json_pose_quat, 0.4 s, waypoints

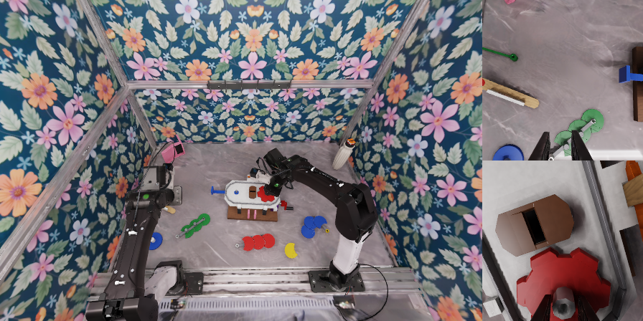R 339 -66 110, 13 25 -96, 90 -43 1, 24. L 269 315 213, 57 0 -82, 1 -100 1, 20. Camera -119 62 883, 64 -1 -77, -1 -100 0
{"right": {"position": [0.339, -0.066, 0.110], "rotation": [0.073, -0.837, -0.528, -0.124], "gripper": 0.024}, "left": {"position": [0.269, 0.315, 0.213], "rotation": [0.001, 0.954, 0.005, 0.299], "gripper": 0.020}}

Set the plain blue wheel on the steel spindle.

{"right": {"position": [0.338, -0.066, 0.110], "rotation": [0.073, -0.837, -0.528, -0.123], "gripper": 0.042}, "left": {"gripper": 0.021}}
